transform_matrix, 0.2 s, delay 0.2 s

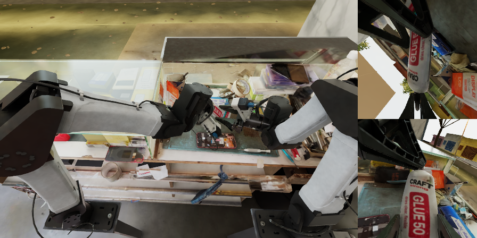R 343 -127 118, 38 92 -9, 89 -34 30, 49. L 347 -60 169, 83 -37 -41, -6 68 -73, 9. Camera -72 1 573, 64 5 -77, 5 -100 -2
right matrix: -0.241 0.893 0.379 0.343 0.197 -0.337 0.920 -0.127 0.950 0.297 -0.095 0.118; gripper: 0.049
left matrix: -0.547 -0.062 0.835 0.347 -0.635 0.680 -0.366 -0.060 -0.545 -0.731 -0.411 0.169; gripper: 0.009

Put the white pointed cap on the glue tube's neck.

right matrix: -0.243 0.894 0.376 0.342 0.196 -0.334 0.922 -0.127 0.950 0.298 -0.094 0.118; gripper: 0.038
left matrix: -0.552 -0.060 0.832 0.347 -0.633 0.680 -0.371 -0.061 -0.543 -0.731 -0.413 0.168
